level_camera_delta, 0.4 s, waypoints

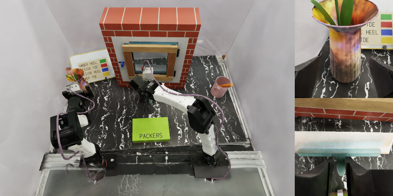R -16 816 553, 9 64 77, 99 -9 -4, 21. L -437 812 567, -31 0 95, 95 1 31, 89. Camera 964, -3 85 52, 100 4 0

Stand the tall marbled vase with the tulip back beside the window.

R499487419471494503479 L498500506500500500501
